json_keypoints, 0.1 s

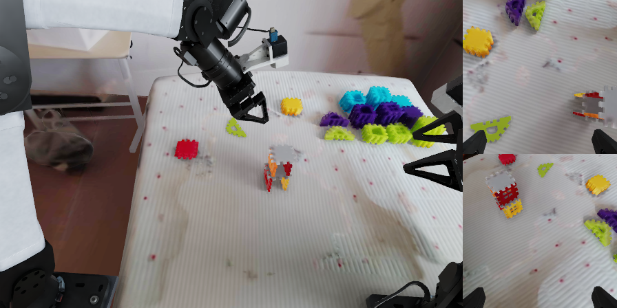R 233 -295 168, 38 66 -64, 87 -50 -1, 94. L 357 -18 151, 16 -60 -78, -96 -29 3, 94. Camera -99 22 501, 67 1 -75, 5 -100 3
{"right": {"points": [187.2, -374.3, 245.4, 183.5, -266.2, 168.4, 281.9, -323.1, 167.6]}, "left": {"points": [337.5, 54.3, 245.0, 302.9, -34.5, 152.6, 411.4, -1.1, 149.7]}}

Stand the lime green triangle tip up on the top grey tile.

{"right": {"points": [187.2, -374.3, 245.0, 183.0, -265.8, 168.2, 282.2, -323.2, 167.3]}, "left": {"points": [362.2, 64.7, 241.0, 334.6, -32.3, 154.2, 443.0, 4.9, 153.9]}}
